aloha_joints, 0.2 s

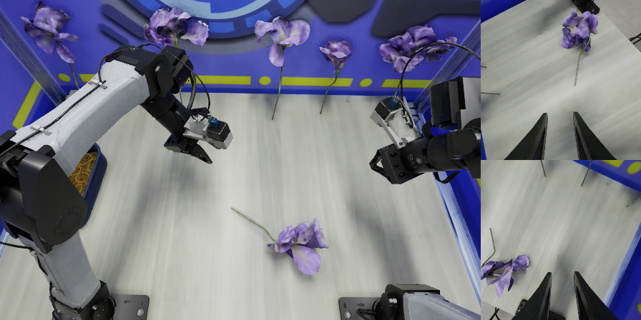R joints 0 70 69 -65 -10 -23, 273 -281 199, 39 17 -91, 42 -91 1, 33. L joints -22 112 103 -80 37 96, 308 74 174, -22 -56 -80, -89 45 -8, 38. Camera -11 5 702, 50 1 -87, 1 -100 0
[-0.386, 1.962, 1.800, -1.394, 0.647, 1.669, 0.41, 0.001, 1.227, 1.201, -1.138, -0.170, -0.393, 0.36]

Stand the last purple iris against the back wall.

[-0.386, 1.962, 1.800, -1.394, 0.647, 1.669, 0.42, -0.012, 1.244, 1.205, -1.139, -0.180, -0.404, 0.37]
